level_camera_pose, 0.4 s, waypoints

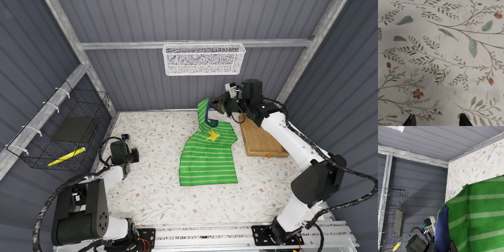R 94 468 520, -80 34 49, 44 89 10, 11. L -314 731 429, -12 65 75, 99 1 15, 40. Camera 794, -1 77 64, 100 1 0
R524617380420534549544589510011 L421683357488565575599501515040

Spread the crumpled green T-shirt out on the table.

R534631381426551544560580506000 L421683357488565575599501514040
